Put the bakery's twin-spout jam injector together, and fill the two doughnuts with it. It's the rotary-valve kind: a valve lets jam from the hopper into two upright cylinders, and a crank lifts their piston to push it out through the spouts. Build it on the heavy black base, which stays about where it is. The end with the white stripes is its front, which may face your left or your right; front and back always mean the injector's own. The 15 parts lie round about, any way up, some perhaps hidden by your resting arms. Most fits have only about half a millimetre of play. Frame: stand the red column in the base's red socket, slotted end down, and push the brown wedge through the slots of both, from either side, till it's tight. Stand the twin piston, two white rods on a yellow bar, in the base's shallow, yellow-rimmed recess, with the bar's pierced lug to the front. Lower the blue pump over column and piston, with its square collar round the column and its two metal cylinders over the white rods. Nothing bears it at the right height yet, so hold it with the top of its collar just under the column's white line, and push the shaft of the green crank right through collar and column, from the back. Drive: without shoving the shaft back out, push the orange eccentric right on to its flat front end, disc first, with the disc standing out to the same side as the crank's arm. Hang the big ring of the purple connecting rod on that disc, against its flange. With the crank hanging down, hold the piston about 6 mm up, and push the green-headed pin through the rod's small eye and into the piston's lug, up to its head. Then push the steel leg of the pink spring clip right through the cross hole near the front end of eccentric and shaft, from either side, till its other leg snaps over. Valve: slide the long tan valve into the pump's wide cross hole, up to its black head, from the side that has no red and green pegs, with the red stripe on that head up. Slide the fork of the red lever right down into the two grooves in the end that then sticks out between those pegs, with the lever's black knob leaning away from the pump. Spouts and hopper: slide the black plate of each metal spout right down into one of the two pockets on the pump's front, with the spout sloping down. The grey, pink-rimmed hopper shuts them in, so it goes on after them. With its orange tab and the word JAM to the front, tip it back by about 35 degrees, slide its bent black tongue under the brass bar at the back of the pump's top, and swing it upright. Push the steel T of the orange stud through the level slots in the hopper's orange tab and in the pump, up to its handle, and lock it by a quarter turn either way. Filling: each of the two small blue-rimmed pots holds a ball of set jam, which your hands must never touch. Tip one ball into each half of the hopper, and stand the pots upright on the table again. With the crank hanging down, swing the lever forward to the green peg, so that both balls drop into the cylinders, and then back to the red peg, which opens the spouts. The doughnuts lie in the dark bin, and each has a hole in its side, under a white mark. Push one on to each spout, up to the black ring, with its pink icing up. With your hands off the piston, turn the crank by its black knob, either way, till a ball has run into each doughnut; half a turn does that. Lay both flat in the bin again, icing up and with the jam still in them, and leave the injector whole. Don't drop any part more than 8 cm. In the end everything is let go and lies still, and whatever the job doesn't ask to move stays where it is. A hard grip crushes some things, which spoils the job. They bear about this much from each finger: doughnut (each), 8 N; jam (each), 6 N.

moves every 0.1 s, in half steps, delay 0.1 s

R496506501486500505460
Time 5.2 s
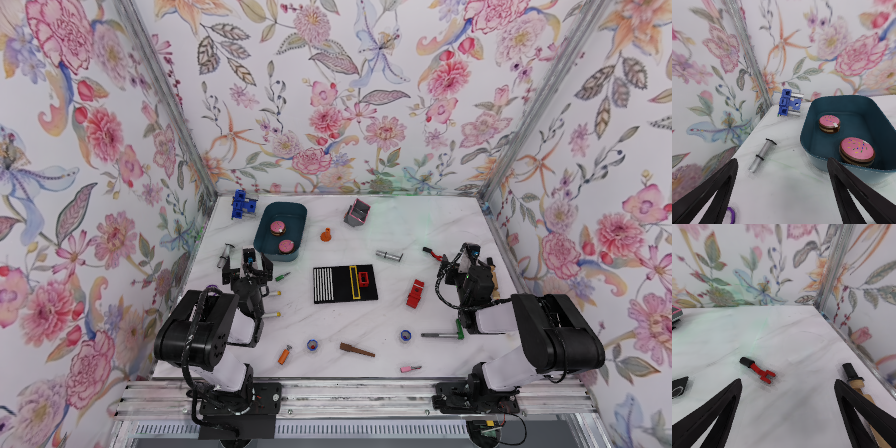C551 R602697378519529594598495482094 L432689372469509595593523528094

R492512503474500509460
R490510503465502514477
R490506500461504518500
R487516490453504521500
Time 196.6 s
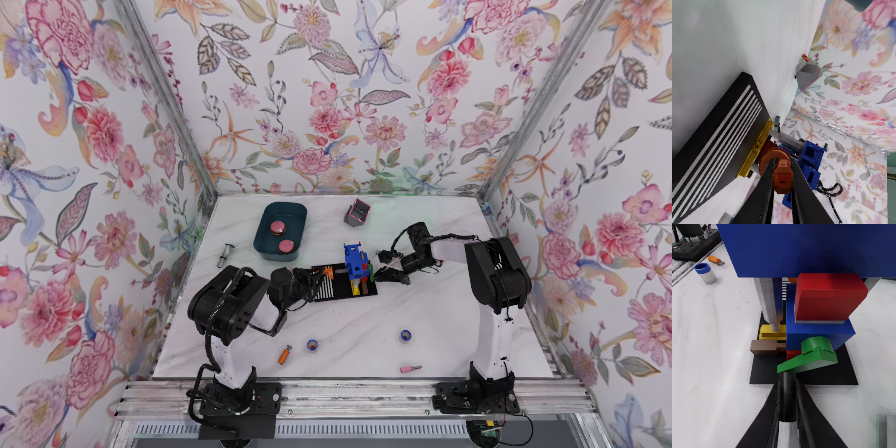C551 R536714367419557490488500599015 L493705368564528571491410543017

L499504496
L498504497
L505506496496500501490
L509510496493500500490
L509508496493500500490
L510508500494500502490
L511508504494500502490
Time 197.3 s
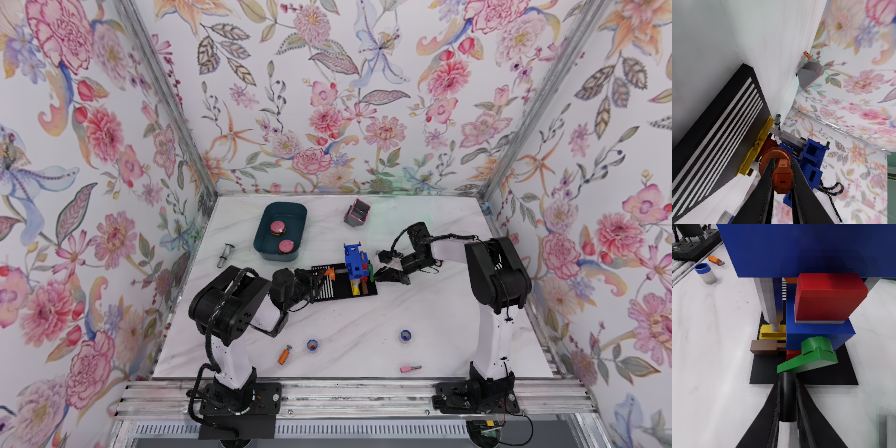C551 R536714367419557490488500599015 L494705367565529571491411544017

L511506504
L506504505
L502504506
L502504506
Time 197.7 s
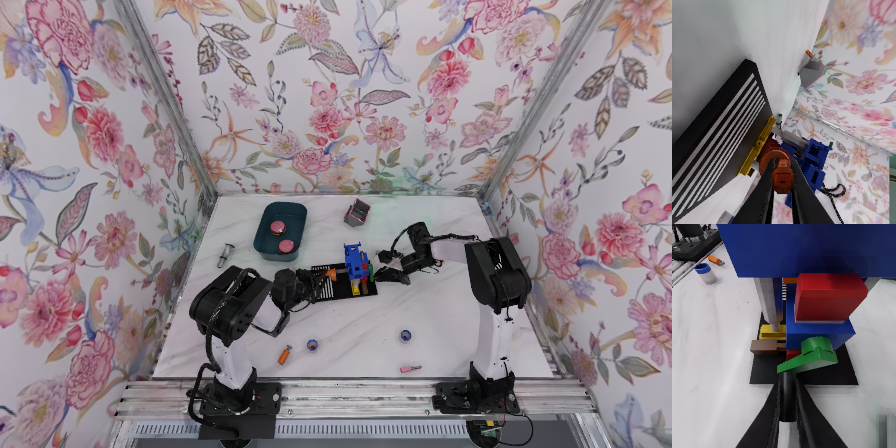C551 R536714367419557490488500599015 L495705367565529571491411545017

L502504506
L502502506
L502502503
hold
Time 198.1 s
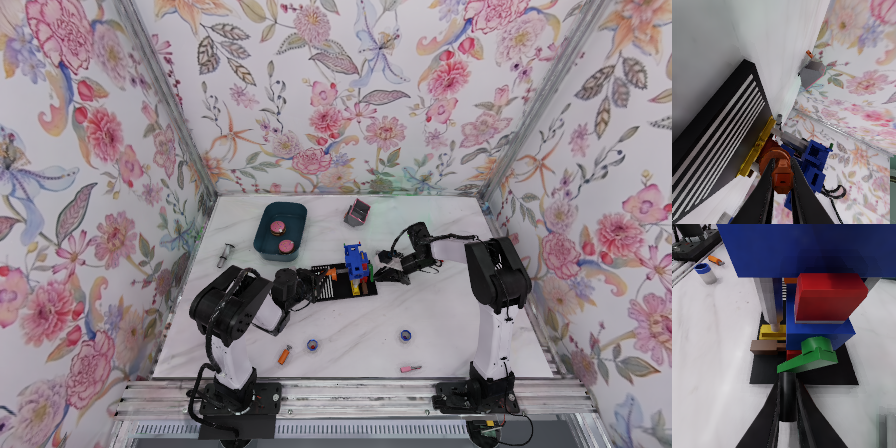C551 R536714367419557490488500599015 L496705368564530570491412546017

hold
hold
hold
hold
L500498500
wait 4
L503498500
L506498501
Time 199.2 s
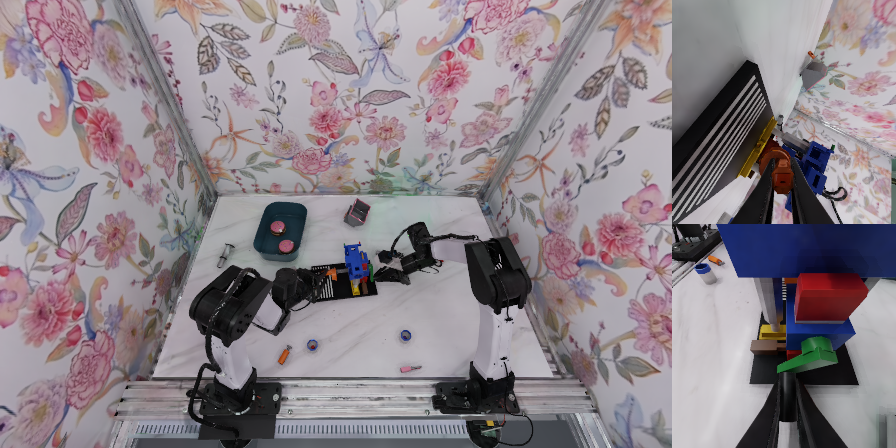C551 R536714367419557490488500599015 L496706368564531570492412547017

L507498500
L508496501
L508498501
L506498501
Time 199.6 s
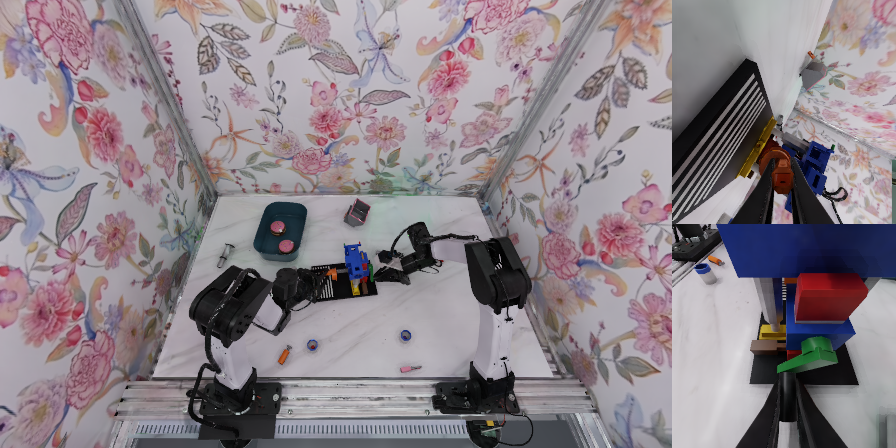C551 R536714367419557490488500599015 L496705368564531570492412546017

L506498501
L506498501
L506498501
L506498501
hold
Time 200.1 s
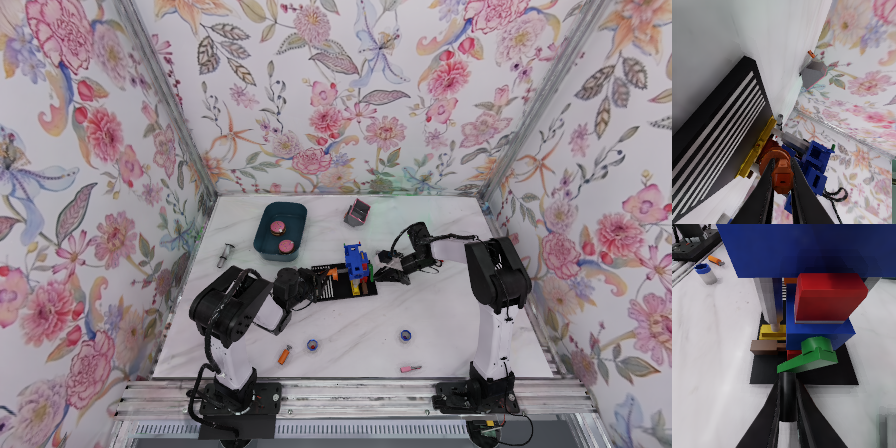C551 R536714367419557490488500599015 L497705368564531570492412547017

hold
L496500501
L496500501
L496500501
hold
L507502500500498500508
L516502501
L514502502
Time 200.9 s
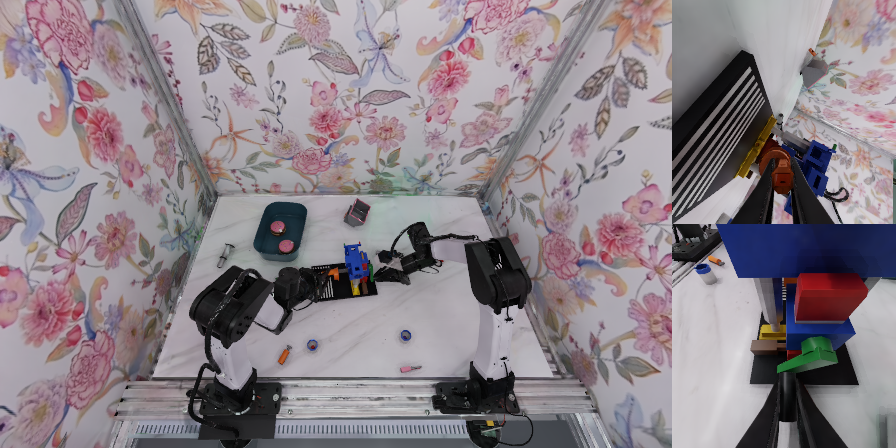C551 R536714367419557490488500599015 L498705368564531570492412547017

L518502504
L518502504
L519502505
L521502504498498501500
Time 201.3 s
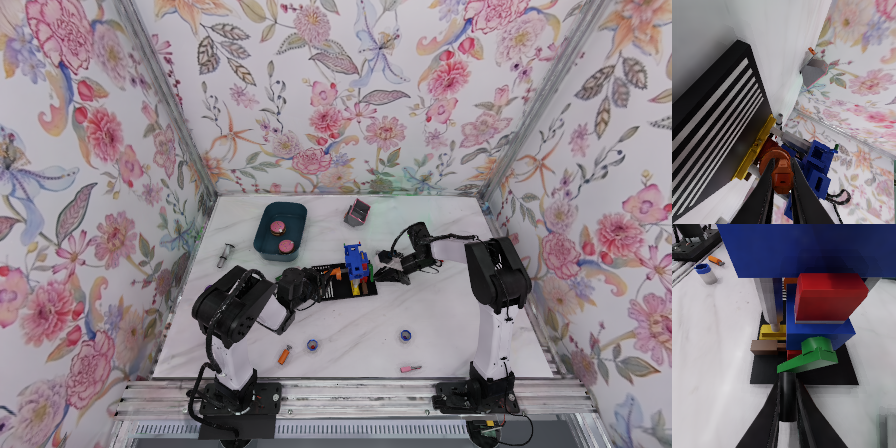C551 R536714367419557490488500599015 L500705368563531571492412546017

L521502504
L521502504
L515502503
L510502503
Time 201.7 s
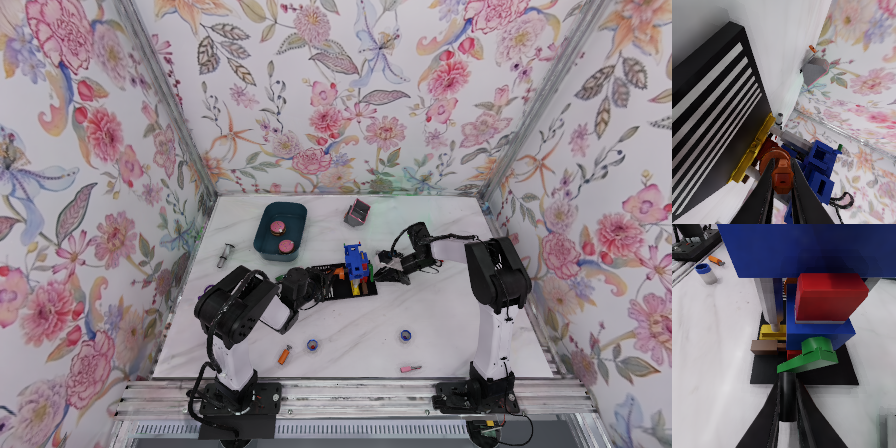C551 R536714367419557490488500599015 L502705368563532571492412546017

L507502502
L507502502
L507502502
L507502502
L507502502
L504502502
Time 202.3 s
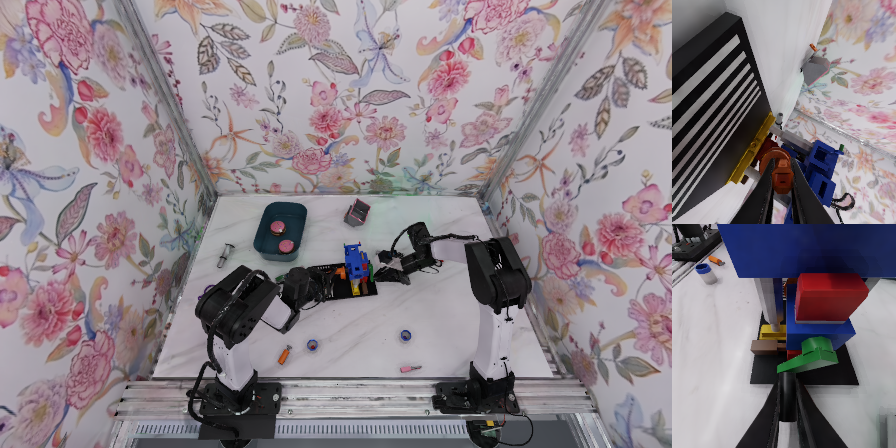C551 R536714367419557490488500599015 L503705369563532571492412547017

hold
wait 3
L506502501
L513502500
L511502502499500498500
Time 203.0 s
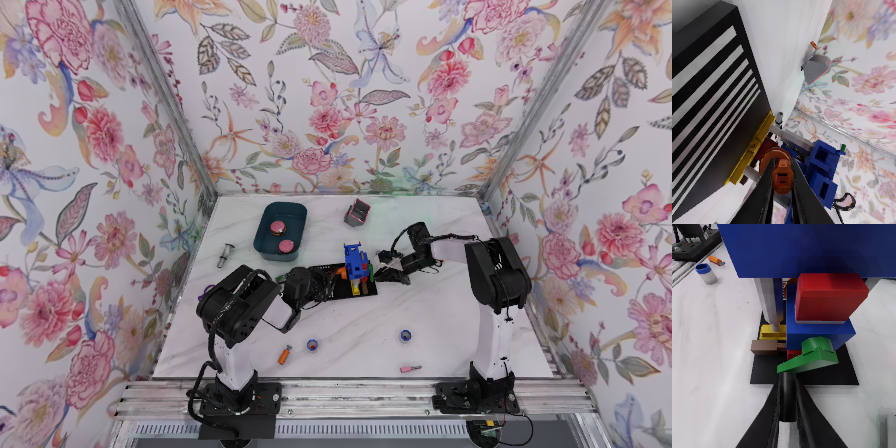C551 R536714367419557490488500599015 L504705369564532570492412547017

L511502502
L511502502497500500500
L511500502
L511502502
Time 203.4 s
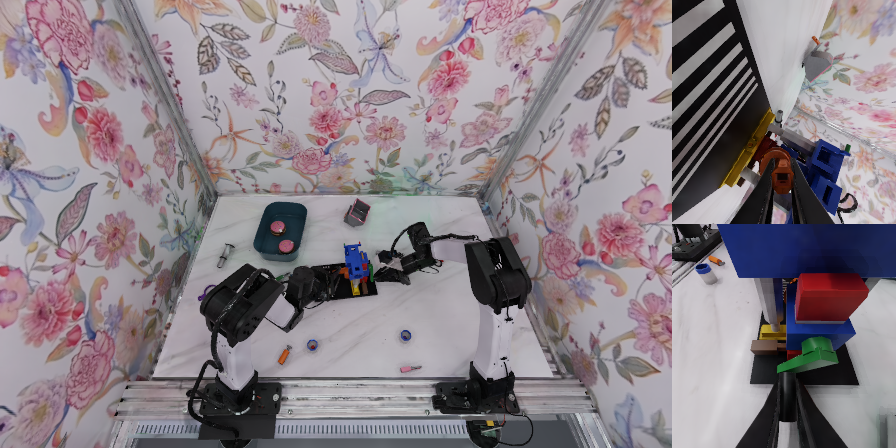C551 R536714367419557490488500599015 L507705369564532570492412547017

L511502502498500501500
L511502502
L506502501
hold
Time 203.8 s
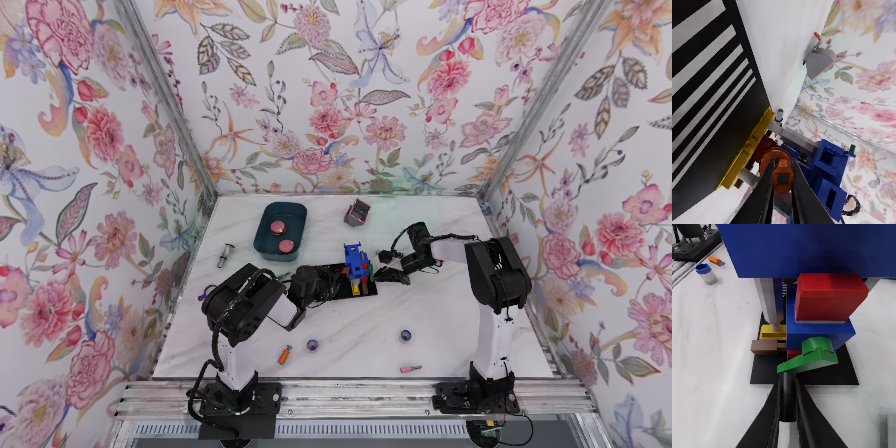C551 R536714367419557490488500599015 L508705369564532570492412548017

hold
hold
hold
hold
hold
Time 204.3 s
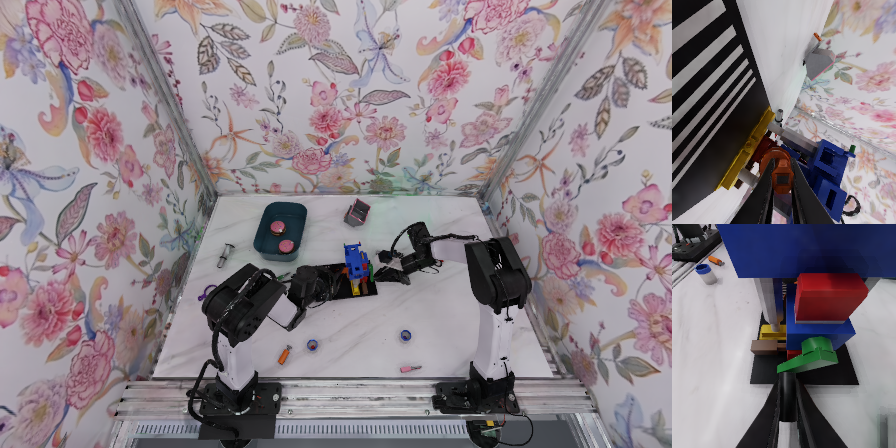C551 R536714367419557490488500599015 L508705369564532570492412548017

hold
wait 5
L500502500500500500526
L496502501500500500526
L491500494500500500516
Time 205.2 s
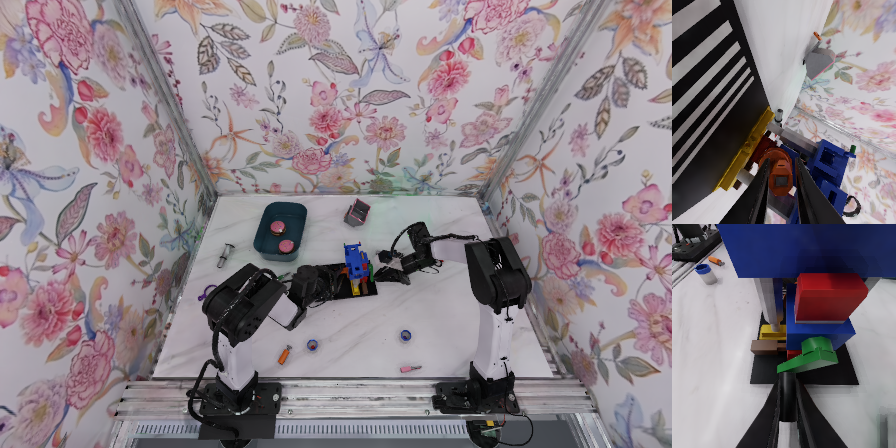C551 R536714367419557490488500599015 L509705370565531570492412547042

L482500486
L474498479
L468494471
L472488473
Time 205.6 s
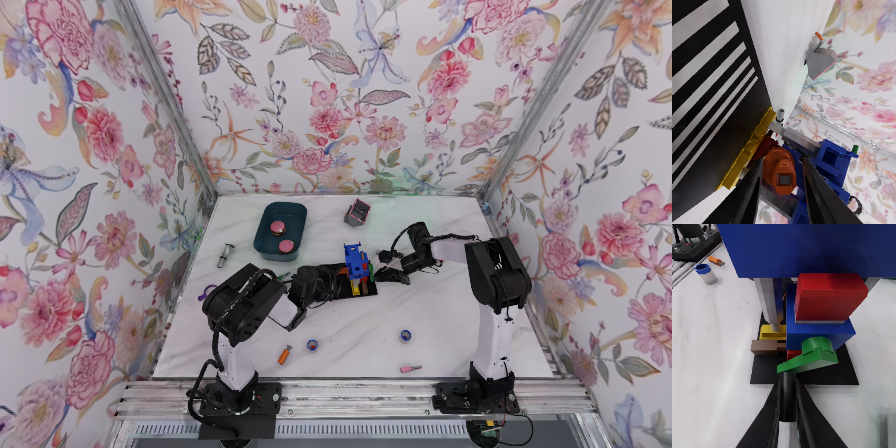C551 R536714367419557490488500599015 L507706368564533569493413549042

L473482478
L474486479
L473490478
L473490478
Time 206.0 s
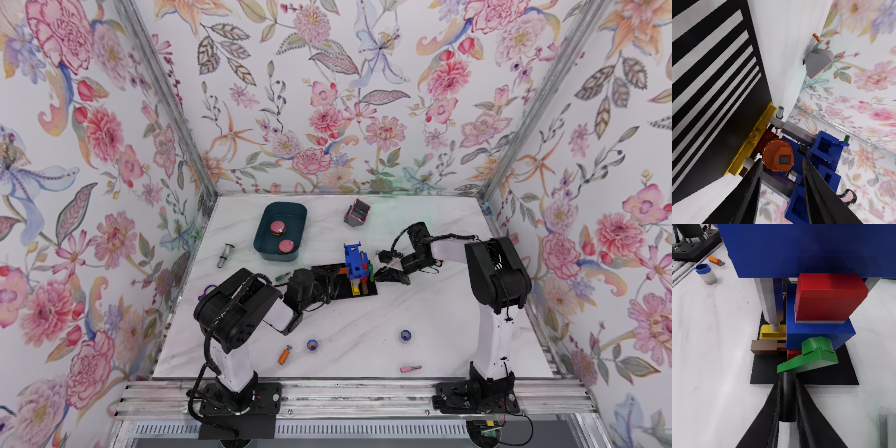C551 R536714367419557490488500599015 L505704366564532570492413548042

L474490479
L473490478
L477494480
L482496483
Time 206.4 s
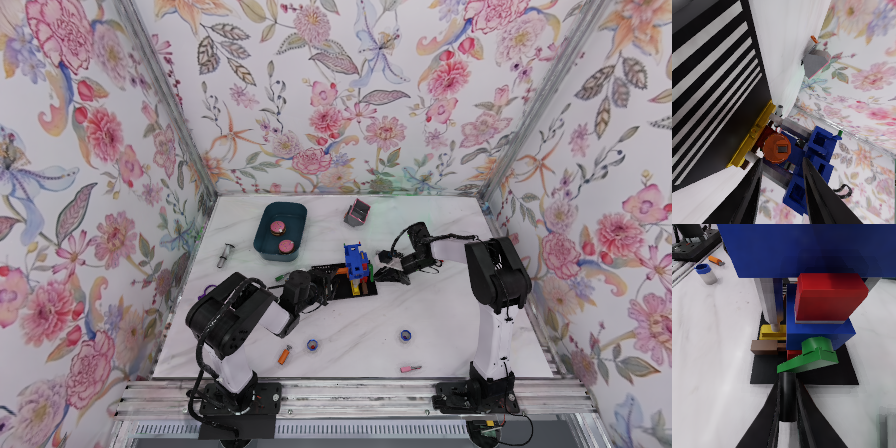C551 R536714367419557490488500599015 L503702364564532570491413548042

L485498487
L486500488
L486500488
L486498488
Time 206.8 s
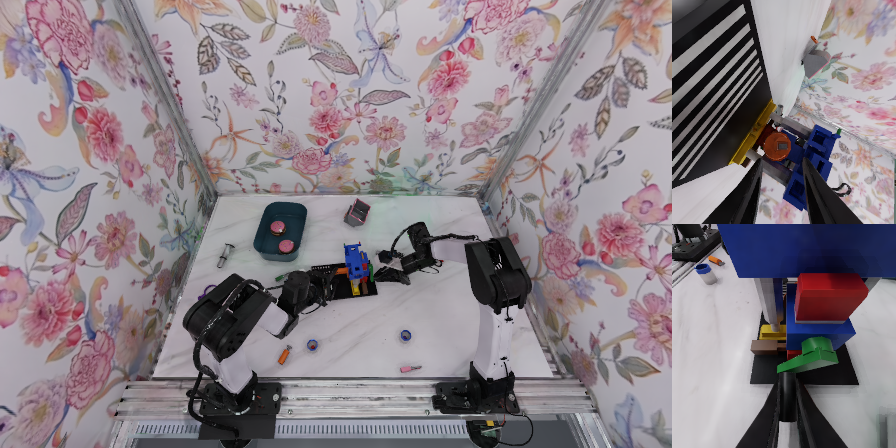C551 R536714367419557490488500599015 L503702363564532570491413548042

L490496493
L495496496
hold
hold
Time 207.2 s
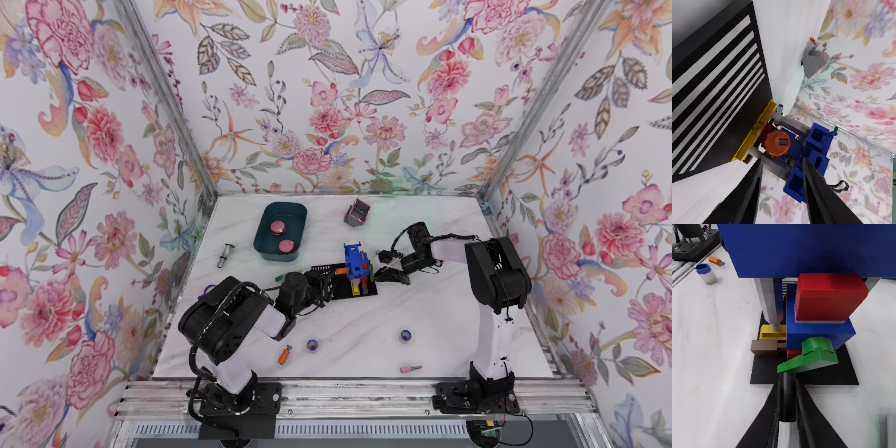C551 R536714367419557490488500599015 L502702362564532570492413548042

hold
hold
hold
R501502504
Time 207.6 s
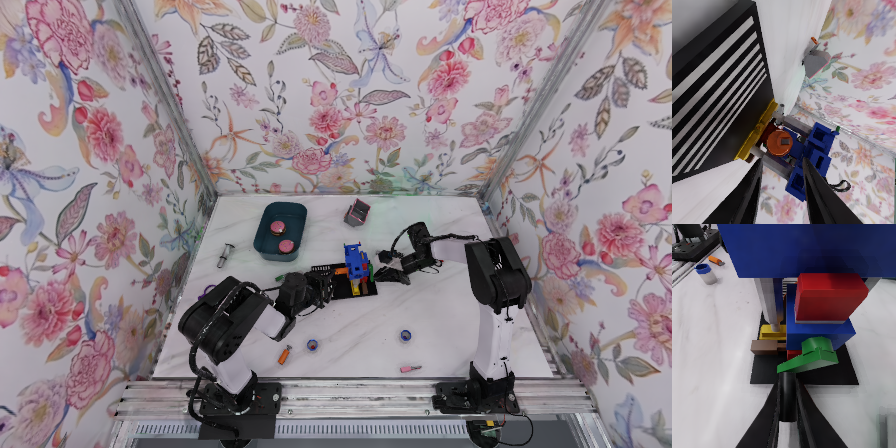C551 R536714367419557490488500599015 L502702362564532569492413548042

R503504508
R501506514
R500508520
R501508522
R501508524
R499508526
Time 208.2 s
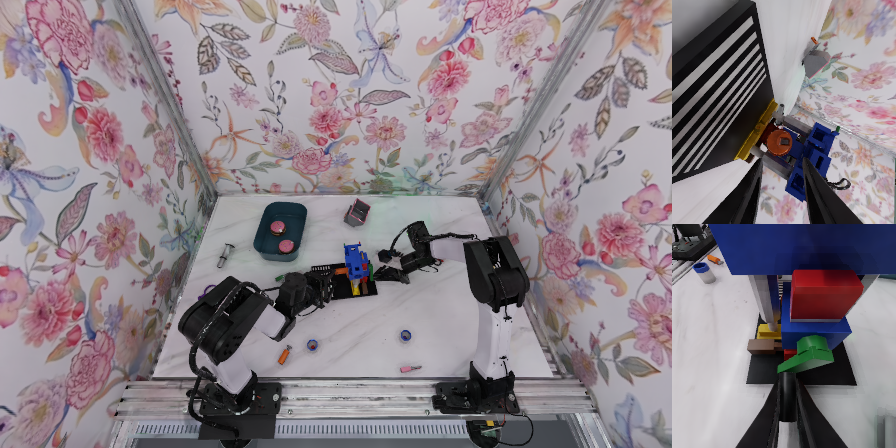C551 R535714369419558489487500599015 L502702362564532569492413548042

R499506526
R500504523
R499504521
R499502518
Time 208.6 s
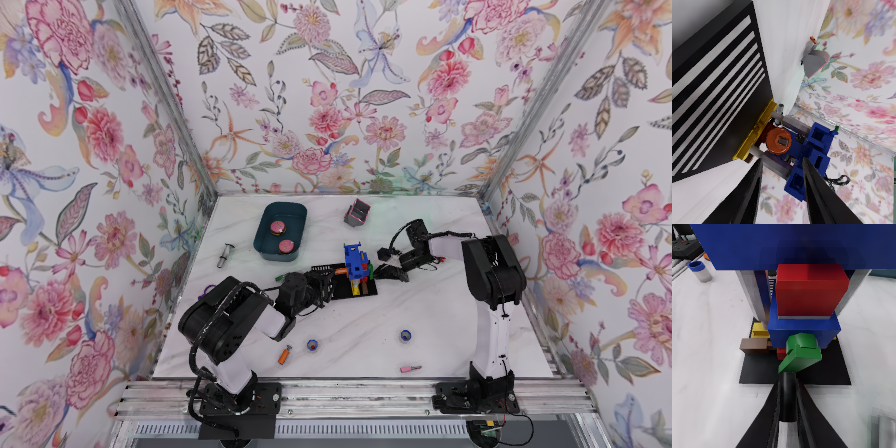C551 R535715370419558489487501599015 L502702362564532570492412547042

R501502517
R501502514
R501502514
R501502514
R501502514
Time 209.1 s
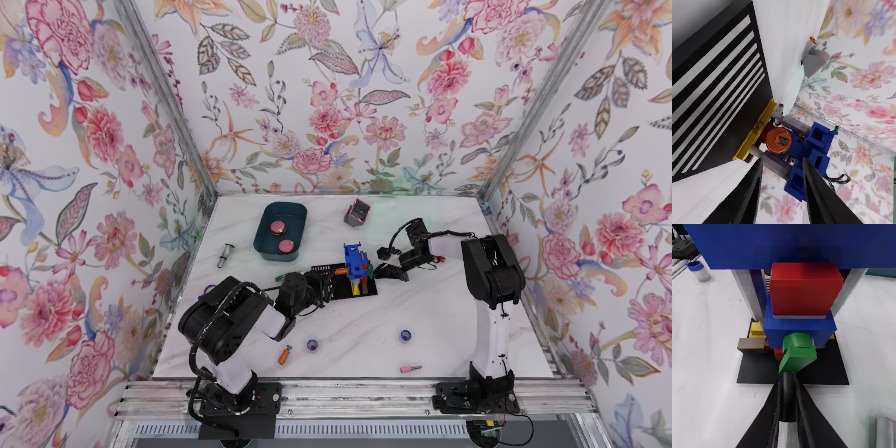C551 R535715371419558489487500599015 L502702362565532570492412547042

R500502510
R501502504
hold
hold
